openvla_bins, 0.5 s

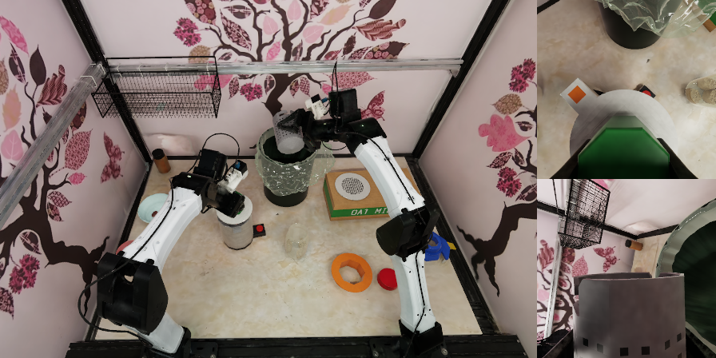R 56 -137 840, -84 -3 55, 49 40 77, 76. L -105 71 861, 29 23 93, 83 43 -36, 56. Camera 905, -1 -65 -76

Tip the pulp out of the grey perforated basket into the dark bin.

127 129 128 38 124 186 97 128 136 137 128 128 128 42
